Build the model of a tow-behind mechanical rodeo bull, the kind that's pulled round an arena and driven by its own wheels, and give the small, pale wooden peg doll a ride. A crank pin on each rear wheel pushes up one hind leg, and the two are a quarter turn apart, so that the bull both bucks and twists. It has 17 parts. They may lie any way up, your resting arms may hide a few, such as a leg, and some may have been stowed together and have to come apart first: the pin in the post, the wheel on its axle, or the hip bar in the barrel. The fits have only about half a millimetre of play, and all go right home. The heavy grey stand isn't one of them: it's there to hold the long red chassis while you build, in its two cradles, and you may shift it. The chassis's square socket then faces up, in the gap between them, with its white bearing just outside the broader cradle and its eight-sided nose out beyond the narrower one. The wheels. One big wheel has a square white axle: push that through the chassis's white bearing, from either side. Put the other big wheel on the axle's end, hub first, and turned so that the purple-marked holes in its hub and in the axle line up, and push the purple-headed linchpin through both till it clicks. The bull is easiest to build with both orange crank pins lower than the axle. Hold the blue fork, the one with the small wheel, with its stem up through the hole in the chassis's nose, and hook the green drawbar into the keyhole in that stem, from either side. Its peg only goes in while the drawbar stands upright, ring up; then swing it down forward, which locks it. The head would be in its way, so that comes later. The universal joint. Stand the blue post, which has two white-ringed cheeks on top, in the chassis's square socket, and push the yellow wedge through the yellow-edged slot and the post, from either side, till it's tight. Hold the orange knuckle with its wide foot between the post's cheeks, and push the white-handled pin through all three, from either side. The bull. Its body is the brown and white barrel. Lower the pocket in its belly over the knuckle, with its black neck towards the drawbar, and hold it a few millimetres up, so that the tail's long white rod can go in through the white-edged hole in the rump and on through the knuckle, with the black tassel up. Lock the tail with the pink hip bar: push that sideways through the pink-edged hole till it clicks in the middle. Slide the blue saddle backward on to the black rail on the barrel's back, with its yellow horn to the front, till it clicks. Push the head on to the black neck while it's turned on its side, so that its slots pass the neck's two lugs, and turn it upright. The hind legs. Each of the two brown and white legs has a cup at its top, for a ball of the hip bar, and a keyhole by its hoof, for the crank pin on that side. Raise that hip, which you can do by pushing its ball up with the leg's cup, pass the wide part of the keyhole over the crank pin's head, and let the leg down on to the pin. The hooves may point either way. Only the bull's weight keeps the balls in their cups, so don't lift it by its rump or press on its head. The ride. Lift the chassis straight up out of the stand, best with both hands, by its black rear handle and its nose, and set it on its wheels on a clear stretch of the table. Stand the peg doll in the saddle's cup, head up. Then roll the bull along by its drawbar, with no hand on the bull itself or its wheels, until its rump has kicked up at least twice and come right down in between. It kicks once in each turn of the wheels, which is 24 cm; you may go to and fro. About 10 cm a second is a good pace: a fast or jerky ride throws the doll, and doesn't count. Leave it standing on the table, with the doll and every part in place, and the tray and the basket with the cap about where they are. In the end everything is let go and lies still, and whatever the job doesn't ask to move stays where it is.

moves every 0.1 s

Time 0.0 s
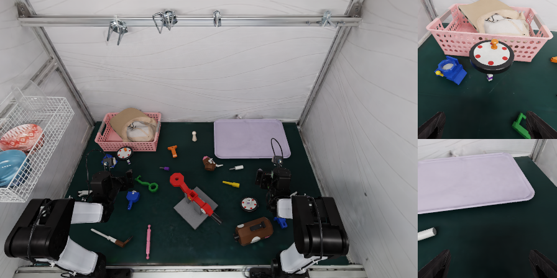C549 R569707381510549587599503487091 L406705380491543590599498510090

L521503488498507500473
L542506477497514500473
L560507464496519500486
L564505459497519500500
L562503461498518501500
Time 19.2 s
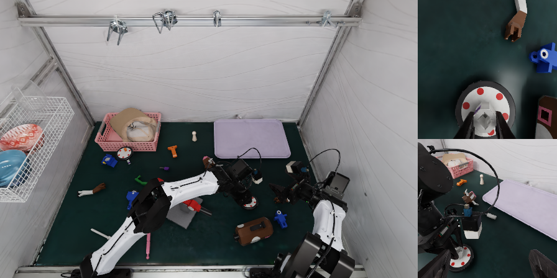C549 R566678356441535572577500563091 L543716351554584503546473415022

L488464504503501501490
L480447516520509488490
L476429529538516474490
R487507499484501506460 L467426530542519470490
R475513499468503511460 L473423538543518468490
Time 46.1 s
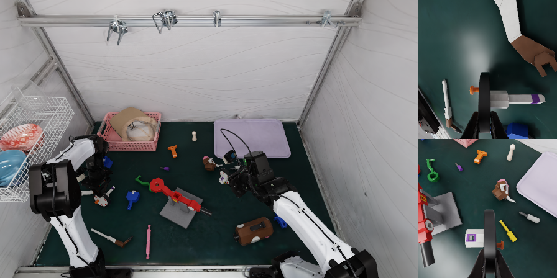C549 R521679357456571555577499564012 L392708354489594468528534590012

L498503500501500500490
L499503500501500500515
L499503501501500501515
L499502500500500501513
L501496493
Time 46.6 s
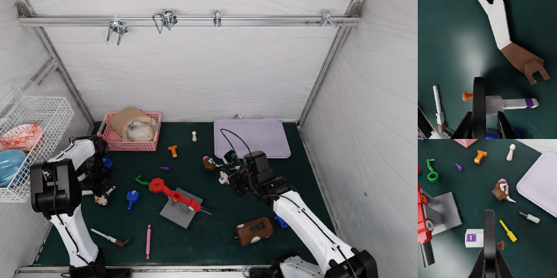C549 R521679357456571555577499564012 L391711357489595471527531591026

L502493491
L502492491
L505483489496501500500
L508474487494501500500
L507471491496502500500
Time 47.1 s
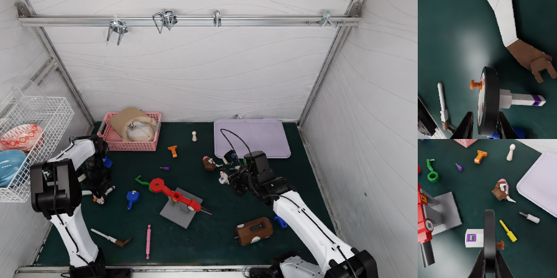C549 R521679357456571555577499564012 L391710356490594468527533590026

L506471498500503501500
L507475499503505502500
L508477499505507503500
L510481498507509504500
L511486496508510504500
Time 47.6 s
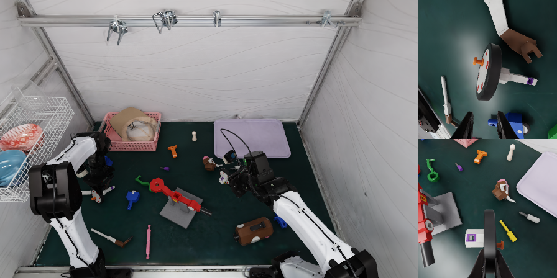C549 R521679357456571555577499564012 L395705356487595473532530590026

L514492491510514505540
L516495490513518506540
L523496487518526508540
L528496487524532510524
L527495485524535510514
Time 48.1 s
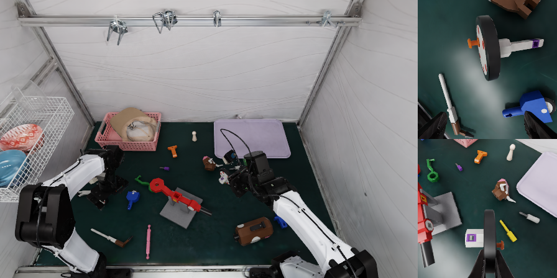C549 R521679357456571555577499564012 L406706346477597493556519580088

L524494487524535510500
L517493493522534510500
L513494494521534511500
L507494498520535511500
L504494500520535511500
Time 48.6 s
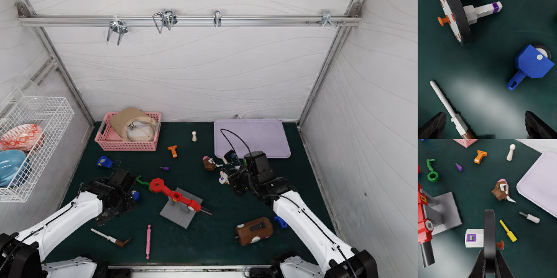C549 R521679357456571555577499564012 L413706337473593524583510554089

L499493505520537511500
L498493508520539512500
L496492513521543512500
L495492515521546512500
L494490518521546511500
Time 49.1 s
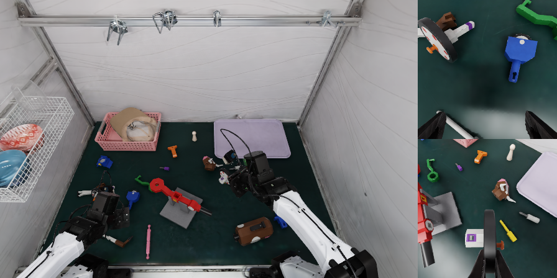C549 R521679357456571555577499564012 L409708334484582556599512510089

L496488520521547510500
L497484523523546509500
L497482524524545509500
L493476527528545511500
L488471530532544513500
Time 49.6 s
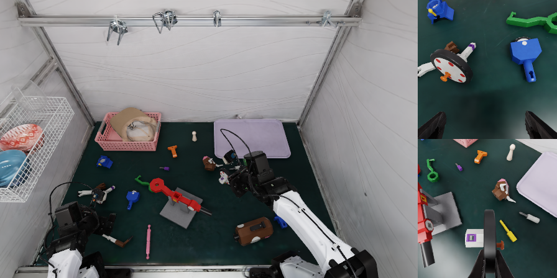C549 R521679357456571555577499564012 L398709337501570571596519480089

L482479528525535511500
L480486525519527510500
L483487523514519508500
L481483523513512508500
L484480523513507508500
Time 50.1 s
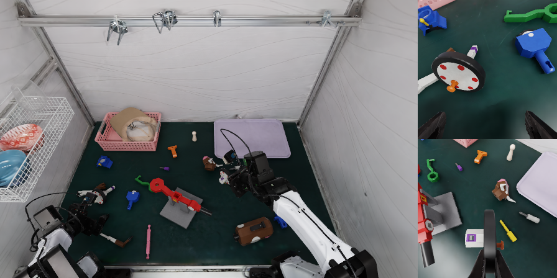C549 R521679357456571555577499564012 L391713341516566573591518463089

L487483520511504507500
L491485518509503505500
L493486517508503504500
L495486514507503503500
L496486511506502503500
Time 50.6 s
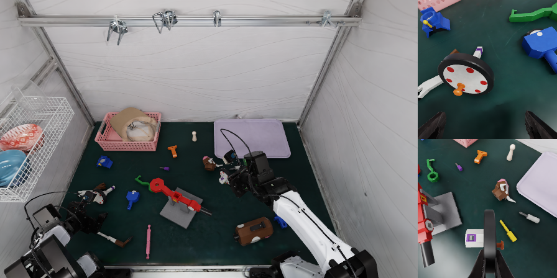C549 R521679357456571555577499564012 L389714343516565574591520463089

L496485511506502503500
L497485510506502503500
L496485510506502503500
L496485510507502503500
L497485510506503503500
L497485510506503503500
L497486510506502503500
L499490507505502502500
L501494504503502501500
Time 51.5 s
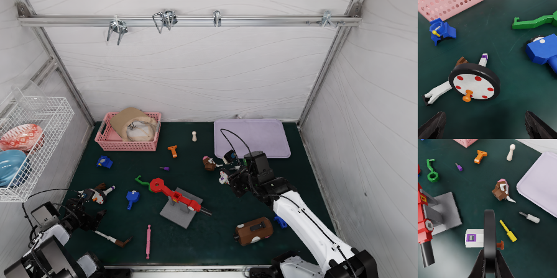C549 R521679357456571555577499564012 L388711345516562576590524462089

L501497502
hold
hold
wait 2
L497502497494506511500
L494504494488512521500
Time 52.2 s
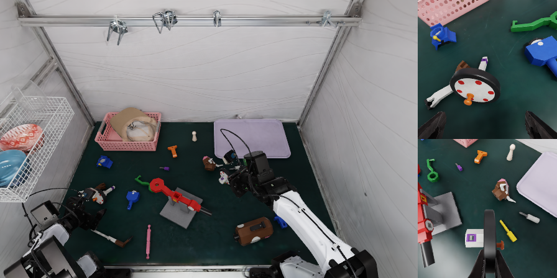C549 R521679357456571555577499564012 L388710346516563576587528459089

L491501492483517529500
L490500487480518533500
L492500491485513525500
L494500496490507516500
L495505500495501507500
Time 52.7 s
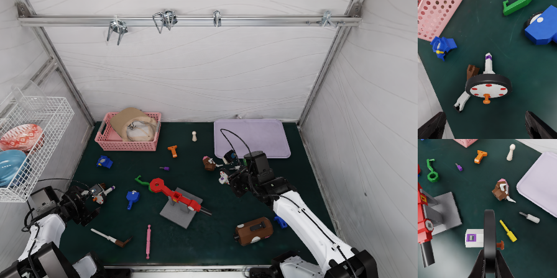C549 R521679357456571555577499564012 L386704348508573568565548441089

L495507506498497503500
L497510502498497501500
L499510498496497499500
L498510494496497499500
L499511493495497499500
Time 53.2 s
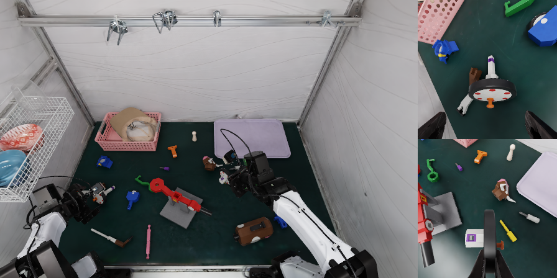C549 R521679357456571555577499564012 L386704350508572569563549440089

L499511494495497499500
L499511494495497499500
L499511494495497499500
L498511493495497499500
L499509494496497499500
L500507495497498499500
L501506495498499499500
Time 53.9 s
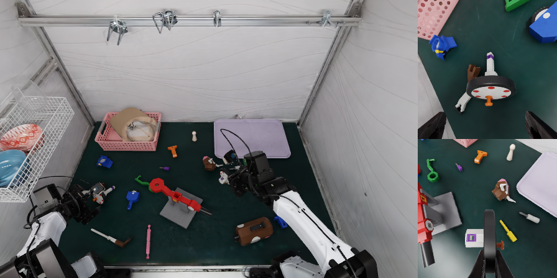C549 R521679357456571555577499564012 L385706350506574567564548441089

L502505496
L501504497
L501502498
hold
hold
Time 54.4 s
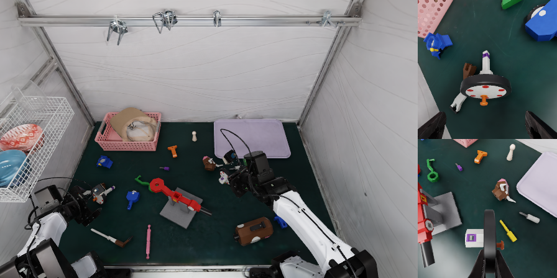C549 R521679357456571555577499564012 L386707349507575566565546440089

hold
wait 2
L496501514503498501500
L491503527507495503500
L491510532506496503500
L492513531506496503500
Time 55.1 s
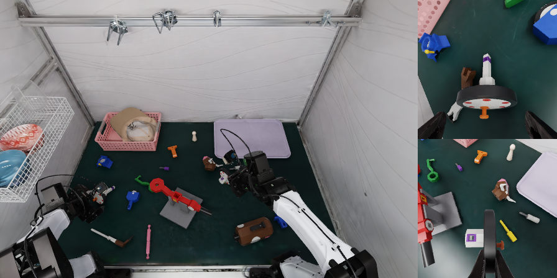C549 R521679357456571555577499564012 L386712353507575566566546441089

L494510523504498503500
L497508515503498502500
L498504508502499501500
L499503504501500500500
L499502503
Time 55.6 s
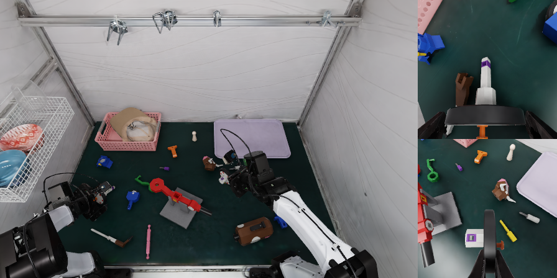C549 R521679357456571555577499564012 L386716356507575565566546440089

L499500503
L499499504
L498498504
L498498504
L498498504
L499498504
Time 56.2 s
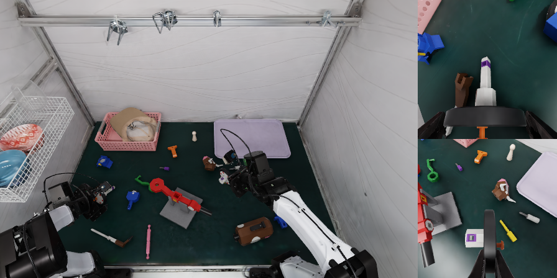C549 R521679357456571555577499564012 L386716356507575566566546440089

L499498503
L500498502
hold
hold
hold
L500499500500500500460
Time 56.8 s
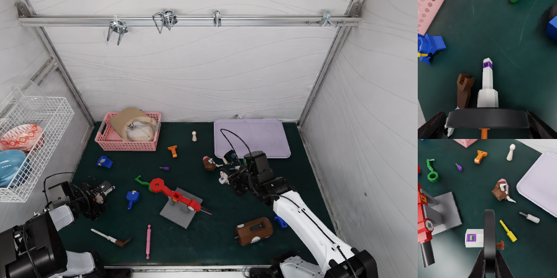C549 R521679357456571555577499564012 L386716357507575566566546441082

L500499500500500500460
L500499500500500500460
L500499500500500500460
L500499500500500501460
hold
hold
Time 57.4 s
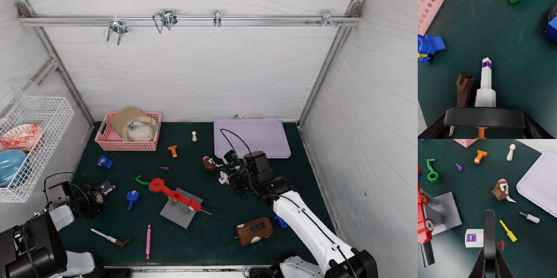C549 R521679357456571555577499564012 L386716357507575566566546441075

hold
hold
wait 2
L509489486491498496490
L520478471483497491490
L533474454472487493490
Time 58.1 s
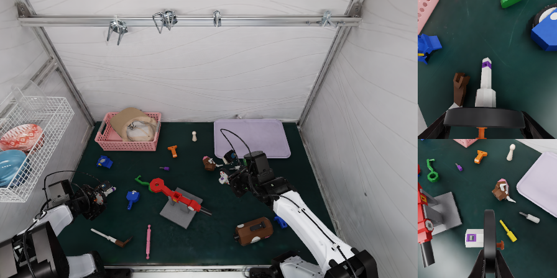C549 R521679357456571555577499564012 L390711353508579561567541438075

L541478442465478496490
L546487449470476501490
L539491459478475506490
L534490470490474511490
L532483479500474514490
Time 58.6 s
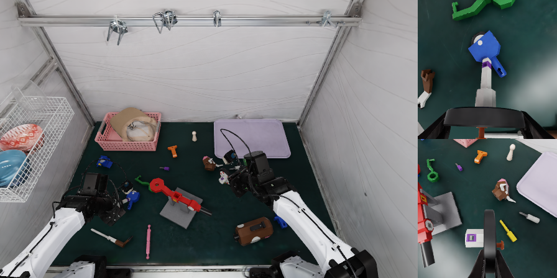C549 R521679357456571555577499564012 L413704339497592540572530438075

L534481485509477513490
L534481488514479512490
L536484489520481509490
L539485490523482507490
L544485490529485502490
